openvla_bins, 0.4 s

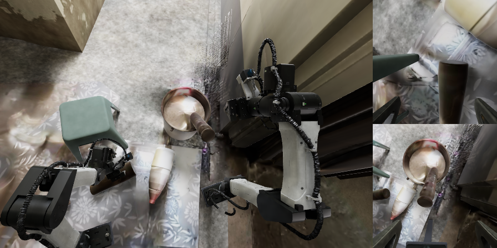R 184 -62 607, -27 -9 96, 94 -23 25, 94. L -340 198 860, 10 5 99, 47 88 -9, 93. Camera 1149, 15 -37 -91

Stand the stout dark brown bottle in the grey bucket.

128 128 128 128 128 128 255 98 148 139 111 115 129 255
